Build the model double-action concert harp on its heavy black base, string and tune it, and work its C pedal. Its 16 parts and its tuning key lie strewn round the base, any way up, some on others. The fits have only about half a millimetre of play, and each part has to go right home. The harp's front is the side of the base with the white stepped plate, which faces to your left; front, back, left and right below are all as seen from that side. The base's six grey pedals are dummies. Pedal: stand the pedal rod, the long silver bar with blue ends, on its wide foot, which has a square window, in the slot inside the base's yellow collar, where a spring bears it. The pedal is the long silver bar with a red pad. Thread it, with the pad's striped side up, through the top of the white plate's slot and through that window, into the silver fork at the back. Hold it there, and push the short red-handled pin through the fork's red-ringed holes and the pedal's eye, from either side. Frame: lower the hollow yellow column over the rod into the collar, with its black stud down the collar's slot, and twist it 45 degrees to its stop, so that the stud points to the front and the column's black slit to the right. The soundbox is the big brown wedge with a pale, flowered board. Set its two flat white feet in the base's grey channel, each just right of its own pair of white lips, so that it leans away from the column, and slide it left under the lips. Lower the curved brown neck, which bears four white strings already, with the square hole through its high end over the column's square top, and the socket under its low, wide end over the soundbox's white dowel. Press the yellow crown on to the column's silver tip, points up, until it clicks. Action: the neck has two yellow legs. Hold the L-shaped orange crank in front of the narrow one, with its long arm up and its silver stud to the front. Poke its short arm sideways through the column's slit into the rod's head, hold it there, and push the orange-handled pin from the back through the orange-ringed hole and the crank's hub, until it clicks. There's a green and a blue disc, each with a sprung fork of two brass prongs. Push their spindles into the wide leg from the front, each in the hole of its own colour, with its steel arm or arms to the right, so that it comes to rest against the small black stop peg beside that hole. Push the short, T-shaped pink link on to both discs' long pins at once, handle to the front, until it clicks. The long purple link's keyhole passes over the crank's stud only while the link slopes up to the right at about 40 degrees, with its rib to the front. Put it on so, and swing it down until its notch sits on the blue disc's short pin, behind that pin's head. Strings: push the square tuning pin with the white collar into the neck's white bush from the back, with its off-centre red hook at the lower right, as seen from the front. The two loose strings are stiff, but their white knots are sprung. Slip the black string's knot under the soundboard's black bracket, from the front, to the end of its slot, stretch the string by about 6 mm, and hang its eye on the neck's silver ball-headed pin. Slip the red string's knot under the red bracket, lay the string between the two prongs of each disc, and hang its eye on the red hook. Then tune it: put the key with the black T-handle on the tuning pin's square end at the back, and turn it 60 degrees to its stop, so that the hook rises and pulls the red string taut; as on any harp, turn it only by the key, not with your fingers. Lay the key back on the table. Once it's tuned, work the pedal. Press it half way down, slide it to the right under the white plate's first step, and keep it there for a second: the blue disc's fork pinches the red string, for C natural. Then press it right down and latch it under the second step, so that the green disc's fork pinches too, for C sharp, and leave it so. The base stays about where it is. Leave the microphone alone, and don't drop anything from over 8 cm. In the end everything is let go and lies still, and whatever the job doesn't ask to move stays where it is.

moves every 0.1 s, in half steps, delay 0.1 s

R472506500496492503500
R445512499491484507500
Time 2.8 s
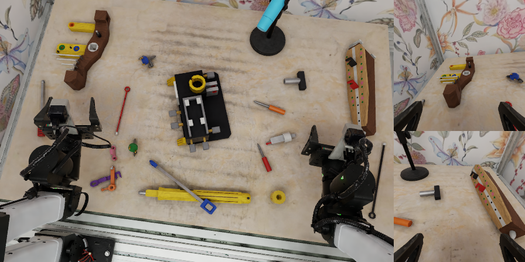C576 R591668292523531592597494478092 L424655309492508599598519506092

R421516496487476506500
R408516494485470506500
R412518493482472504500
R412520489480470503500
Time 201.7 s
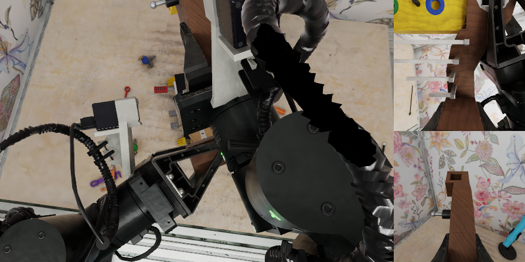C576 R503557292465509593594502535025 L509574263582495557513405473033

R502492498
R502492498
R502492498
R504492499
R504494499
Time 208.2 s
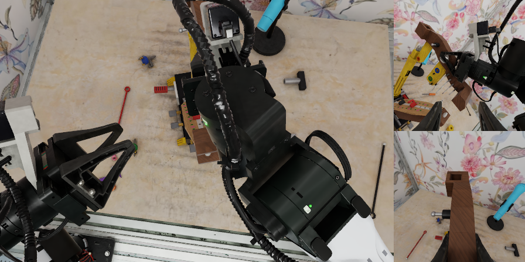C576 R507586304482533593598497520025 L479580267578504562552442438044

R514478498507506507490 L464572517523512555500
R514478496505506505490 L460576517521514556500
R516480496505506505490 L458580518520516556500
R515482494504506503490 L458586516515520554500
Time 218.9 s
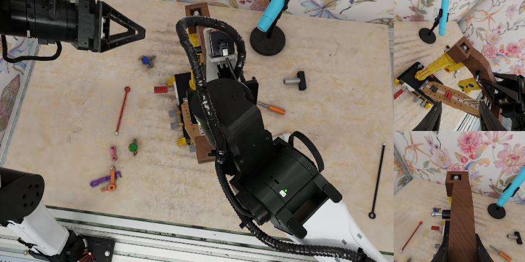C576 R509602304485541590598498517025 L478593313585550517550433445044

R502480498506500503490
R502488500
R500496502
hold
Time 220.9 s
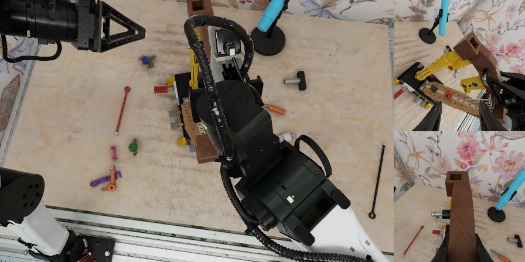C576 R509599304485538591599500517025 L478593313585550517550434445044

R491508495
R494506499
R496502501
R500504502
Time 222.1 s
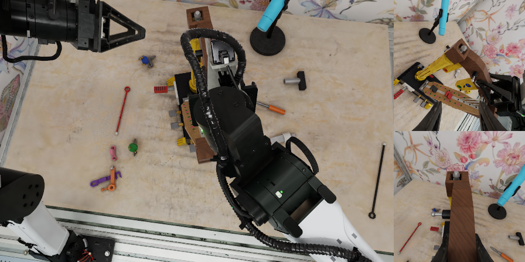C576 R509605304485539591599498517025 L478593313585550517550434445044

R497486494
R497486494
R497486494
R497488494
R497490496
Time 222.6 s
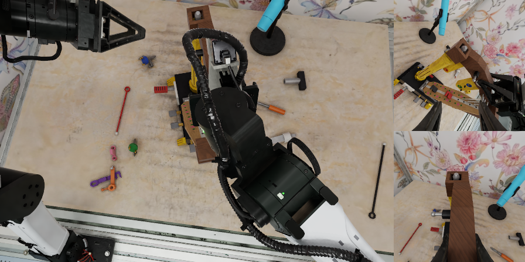C576 R509604304485539591599499517025 L478593313585550517550434445044

R496496499
R496498499
R496498501
hold
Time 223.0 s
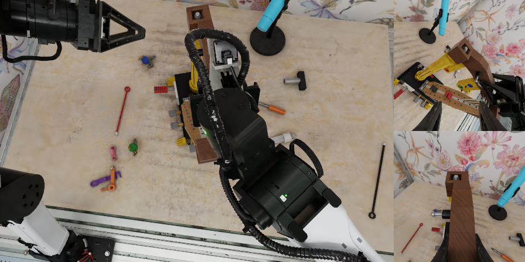C576 R509604304484538591598500518025 L478593313585550517550434445044

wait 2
R500502500
R502506498
R500508498
R498512498
R498516498
R500520500
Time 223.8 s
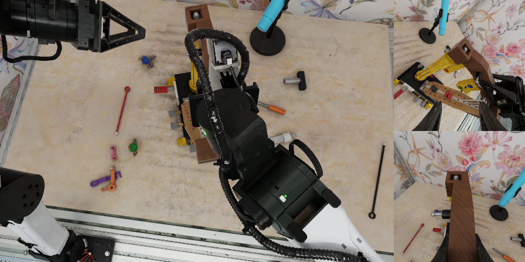C576 R509603304483538591598501518025 L478593313585550517550434445044

R504524503500502498490
R509524505
R510524503
R512522502
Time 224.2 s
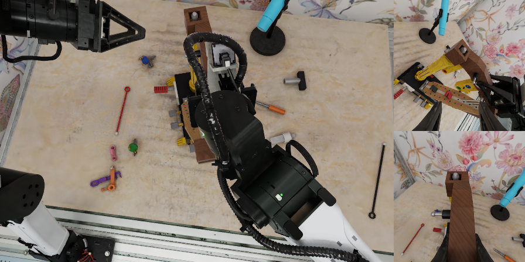C576 R508605304483538591598501518025 L478593313585550517550434445044

R508520499
R504518499
R504502499
R504484501
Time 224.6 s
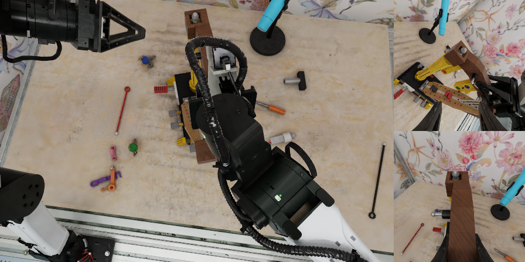C576 R508606304483537591598501518025 L478593313585550517550434445044

R504488501
R504496501
R502518502
R504528501495502495490
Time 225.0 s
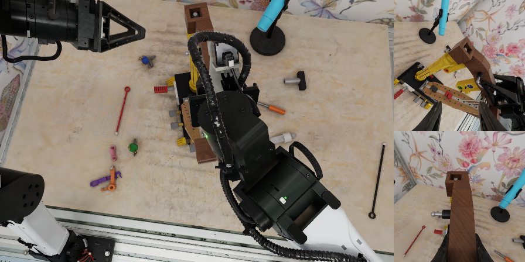C576 R509603304482536592598502518025 L478593313585550517550434445044

R504532501497502494490
R504536501495502495490
R504538501497502494490
R504532501
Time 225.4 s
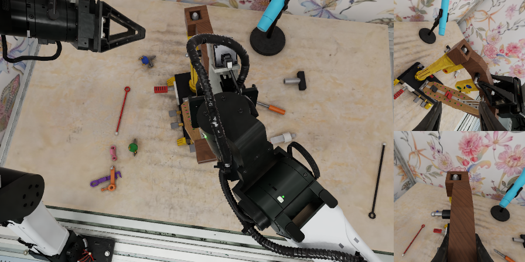C576 R509605304483537591598501518025 L478593313585550517550434445044

R504530501
R504526499
R504520499
R504520499
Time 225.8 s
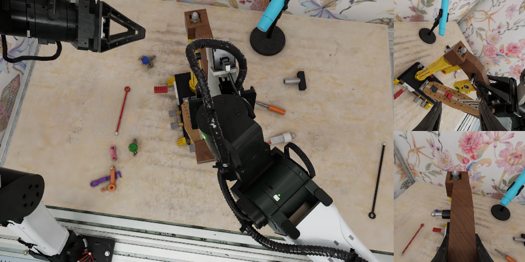C576 R508607304483537591598501518025 L478593313585550517550434445044

R504518499
R504518499
R504518499
R504518499
R504518499
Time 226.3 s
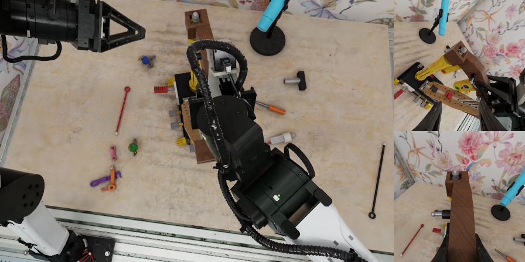C576 R509607304483536592598501518025 L478593313585550517550434445044

R504516499
R502516500495500495490
R502516500495500495490
R502516500496500497490
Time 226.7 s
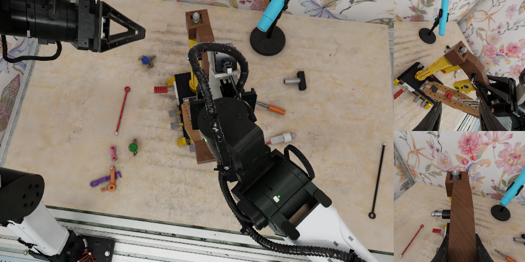C576 R509607304483536592598502517025 L478593313585550517550434445044

R502514500496500497490
R502514500
R502514500
R502514500
R502514500
R502514500
R502514500
R502514500
R502512500
R502512500
R502512500
R500512500
R500512500
R500512500
R500512500
R500512498
R500510498
R500512498
R500510500
R500510498
R500510498
R500508500
R500506500
R498506500
R498506500
R498506500
R500506500
R498506500
R500506500
R500504500
R500500500
R502504502496500497490
R506508503491502493490
R502508500491500493490
R496504499495500493490
R496500497
R496502499495500495490
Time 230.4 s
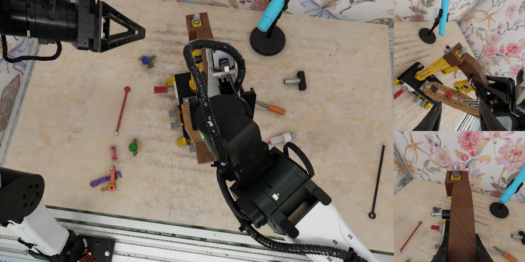C576 R509608303484539591599500517025 L478593313585550517550434445044

R500502502496500497490
R503504506496502499490
R504506503
R503506504498500502490
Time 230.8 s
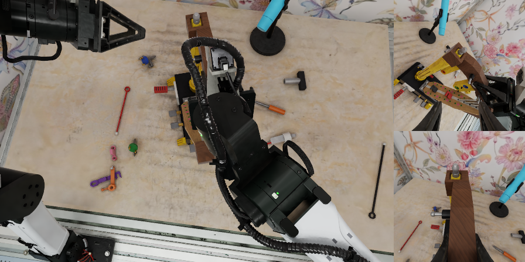C576 R509609304485540590599500517025 L478593313585550517550434445044

R500508500500500500490
R497508496502498498490
R498508498
R496510499498500498490
R498502500502500500490
R500494502506498503490
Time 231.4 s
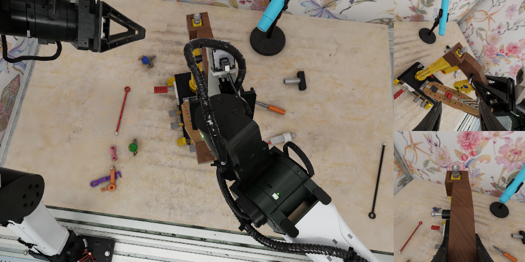C576 R509609304484539591599500517025 L478593313585550517550434445044

R500498502504500501490
R498502500502500500490
R496504501500500498490
R498506500497500496490
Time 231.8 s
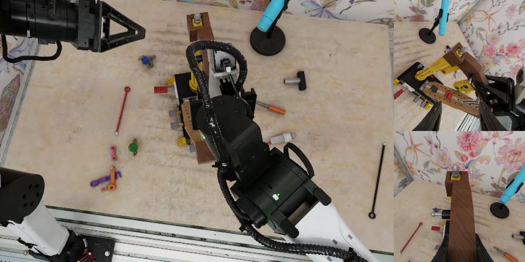C576 R509609304484538591599501517025 L478593313585550517550434445044

R498508500
R498508500
R496506503
R496504503500500498490
R496504503
R496504503
R496504503
R496504503
R496504503
R496504503
R496504503
R496504503
R498504502
R498504502
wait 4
R500504500500500500516
R500502500500500500516
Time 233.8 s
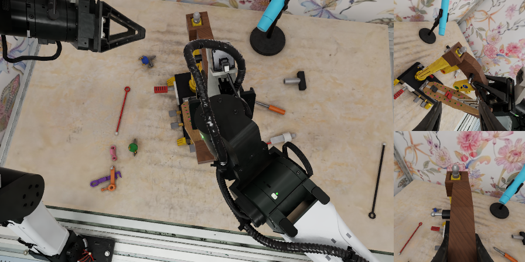C576 R509609304484538591599500517025 L478593313585550517550434445044

R498502500500500500514
R498484502505500507500
R498484502505500507500
R496484501505498507500
R499480490505500507500
R501474480505500507500
R504470467505500507500
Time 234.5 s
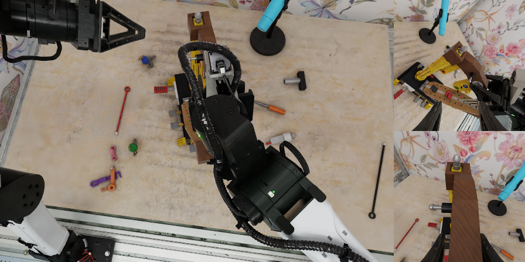C576 R509611303486542590599497517039 L478593313585550517550434445044

R505466461505500507500
R507458461505500509500
R510454466507500509500
R512452468507502509500
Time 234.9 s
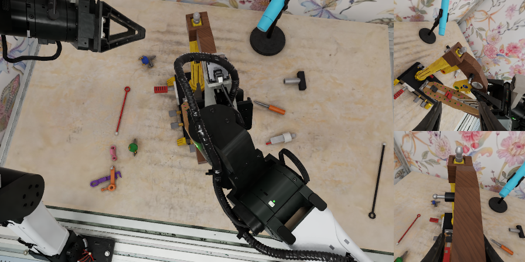C576 R509613300486543589598496518039 L478593313585550517550434445044

R514448470509502509500
R514446470510502511500
R516444472511504511500
R515442474511504511500
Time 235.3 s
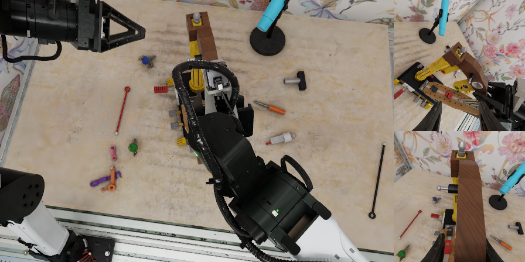C576 R509613296485545588598496519039 L478593313585550517550434445044

R513440480514504512500
R514440486514504512500
R515440490514504512500
R513440490514504512500
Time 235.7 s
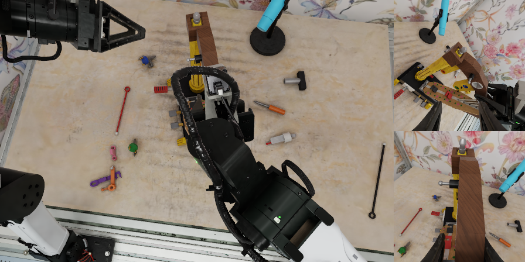C576 R509613295485546588598495519039 L478593313585550517550434445044

R513440490514504512500
R513440490514504512500
R511442492514504512500
R508450497514504512500
R502462502510504511500
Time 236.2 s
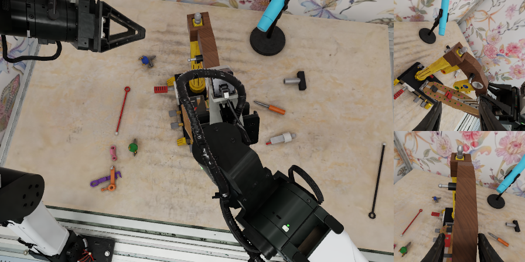C576 R511609293485544589598496518039 L478593313585550517550434445044

R497476506507502507500
R495486507505500505500
R495488507
R497492504
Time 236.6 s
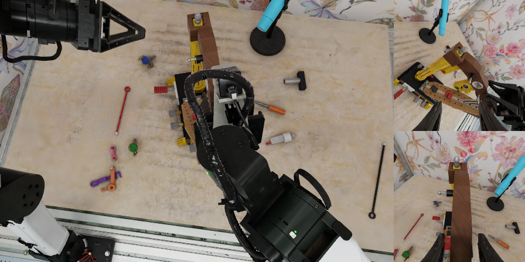C576 R511606293485541590599499517039 L478593313585550517550434445044

R496496503
hold
R498504502
R498506502
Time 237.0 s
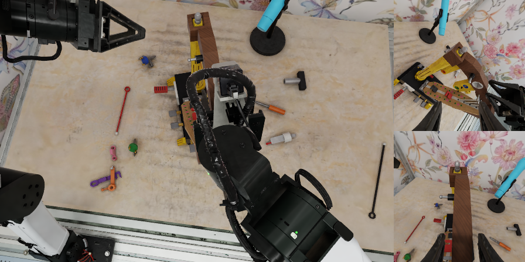C576 R511605293485539591599500517039 L478593313585550517550434445044

R498506500
R498506500
R498506500
R498506500
R498506500
R498506500
R505490491499498506500
R512472480500496514500
R530460464499494520500
R548448451497494525500
R569468444494496515500
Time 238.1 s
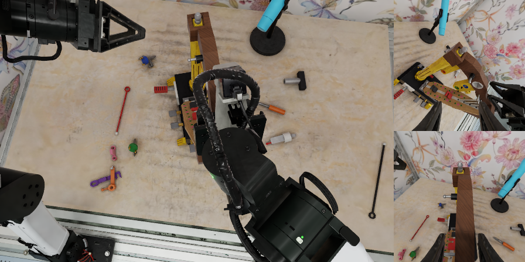C576 R511602291480539590598505520039 L478593313585550517550434445044

R582506449486498502500
R579544455478498489500
R569576461473496479506
R562590464470496474506
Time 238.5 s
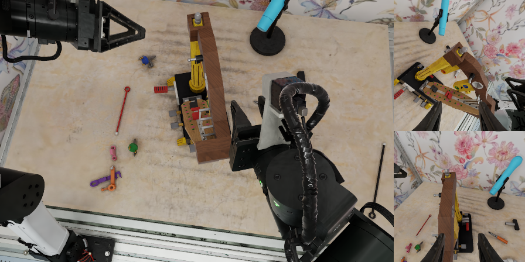C576 R523598285478539589598511519041 L478593313585550517550434445044

R556590464470496472500
R552590463468496472500
R549594461468494474500
R549596457466494474500
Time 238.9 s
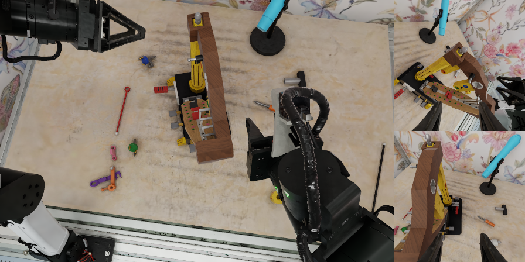C576 R531609281483553583598502519045 L478593313585550517550434445044

R545598456465494476500
R540596454463496479500
R538596455463496481500
R540598452461496483500
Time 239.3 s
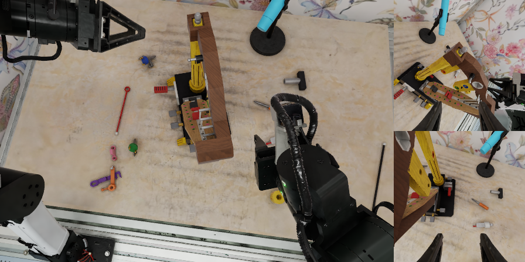C576 R537622277488567573598496520045 L478593313585550517550434445044

R540600452460496485500
R536594453460496487500
R534592449458498487500
R531596447456498488500
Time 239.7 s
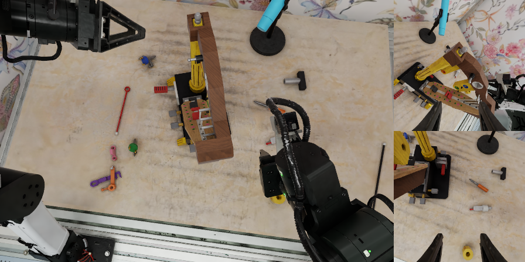C576 R542634272492579561598494521045 L478593313585550517550434445044

R532594449456498488500
R535598445456500488500
R535596443454500488500
R533588443456498490500
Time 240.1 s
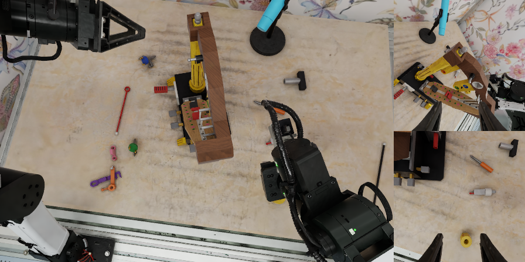C576 R545646267496589546597493521045 L478593313585550517550434445044

R535588441456500490500
R536588437454500490500
R534582437456500490500
R530574438459500491500
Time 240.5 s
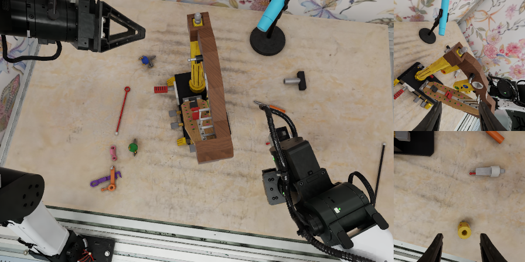C576 R550658262500596529598493521045 L478593313585550517550434445044

R529562442465500493500
R527552444469500494500
R524544450471502494500
R519534457477500495500
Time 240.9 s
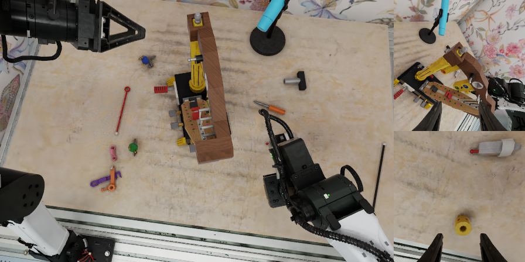C576 R552666258503599516598494520045 L478593313585550517550434445044

R519530457479500495500
R519528457479500495500
R519528459481500494500
R519528459481500492500
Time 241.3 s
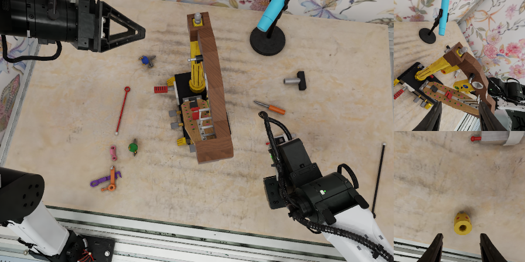C576 R553669256503599512598494520045 L478593313585550517550434445044

R521528457479500493500
R519526459481500492500
R517522463483500494500
R518518465485500496500
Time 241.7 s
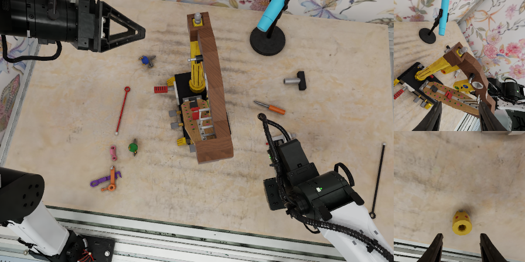C576 R554672254505600508598493520045 L478593313585550517550434445044

R516514468485500496500
R514512470487500496500
R512512470487498496500
R512512470487498496500
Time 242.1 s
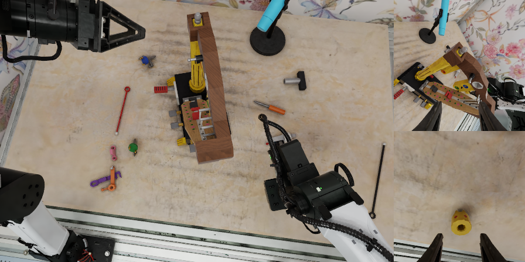C576 R555672254505600507598493520045 L478593313585550517550434445044

R510510472487498496500
R509506479490500497500
R506502487494500499500
R503502492
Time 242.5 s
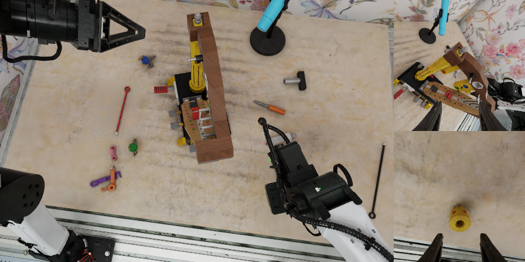C576 R556673251507600503598493520045 L478593313585550517550434445044

R501500496
hold
hold
hold
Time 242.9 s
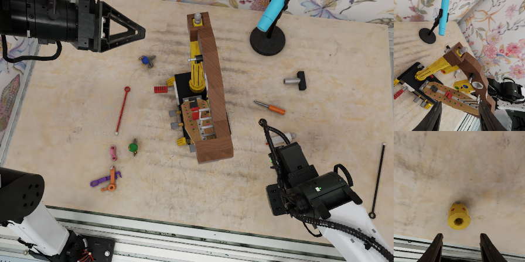C576 R556674250507600501598493521045 L478593313585550517550434445044

R498506500499498506511
R498514500497494510511
R498520500498494512506
R495520505500492512500
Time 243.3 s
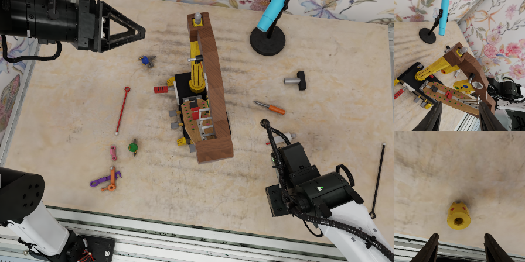C576 R557675249505600499598495521055 L478593313585550517550434445044

R491522509503494510500
R491526511503496508500
R491530511504498503500
R494530513
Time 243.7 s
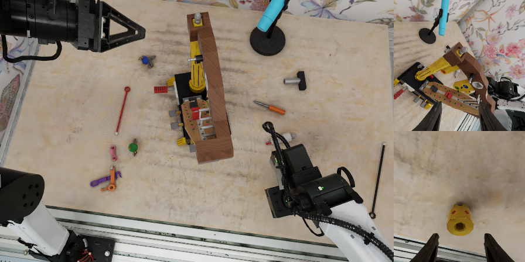C576 R557679248502600498597499524055 L478593313585550517550434445044

R494520513
R494516515
R494516515
R496518513
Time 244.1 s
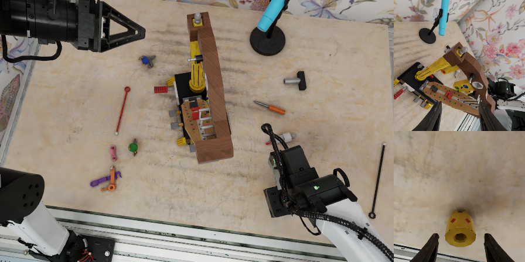C576 R557682249501600499597499524055 L478593313585550517550434445044

R497520510
R497520510
R495516511
R495510511
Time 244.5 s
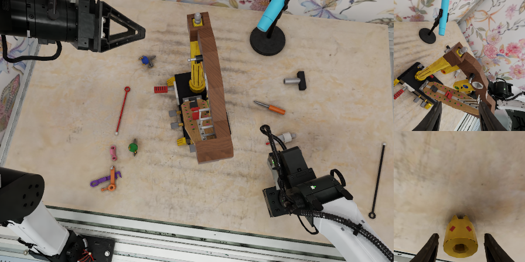C576 R557685248501600498597499524055 L478593313585550517550434445044

R495506511
R497504510
R497504508
R497502506
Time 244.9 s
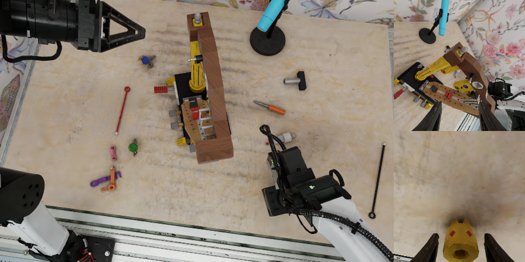C576 R556685249501600499597499524055 L478593313585550517550434445044

R499502504
hold
hold
hold
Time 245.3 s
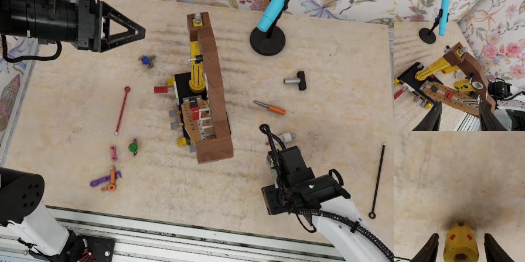C576 R556686250501600500597499524055 L478593313585550517550434445044

hold
R500500498498500500460
R500500498498500500460
R500500498498500500463
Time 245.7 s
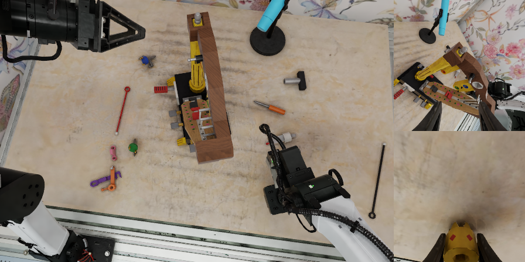C576 R556686250501600500597499524035 L478593313585550517550434445044

R500498498500500500468
R500498498500500500467
R500498498500500500467
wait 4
R502476498 L511486505510498497500
R502454498 L521470509517496492500
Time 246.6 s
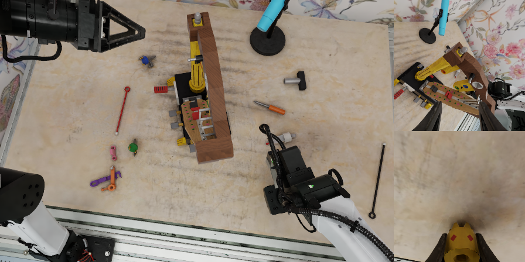C576 R556686250501600500597499524033 L478593313585550517550434444044

R496430513506500503490 L534444512530492486500
R486414532517500508490 L548412510545490478500
R478406547530498514490 L550390499550488469527
R475402554539498517490 L548382496551484461527
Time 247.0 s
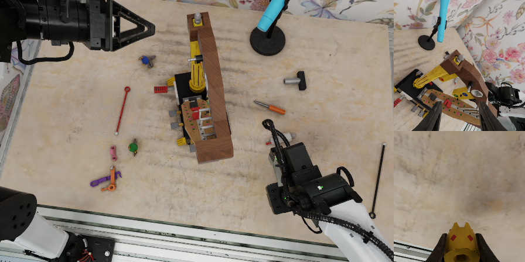C576 R555677252499600504597500524033 L483592314587544523548435441051

R473404558543496521490 L537388489549484455515
R472406562545492522490 L528396482548486453500
R476430550537492517490 L519408487541490462500
R475428554541490517490 L513410480543492460500
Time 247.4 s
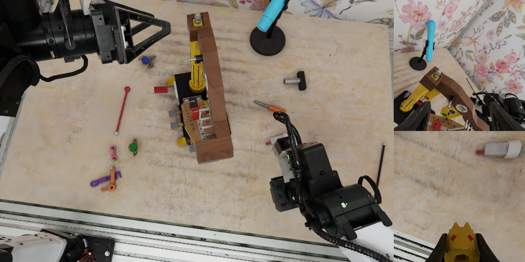C576 R552664258490597521597504525033 L488584310591525534541438433071

R472418560547488518490 L512414468545494456500
R475428556542488515490 L506434469534496465500
R474416562548486516490 L505426459535498459500
R470410566553484517490 L500424452536498453500
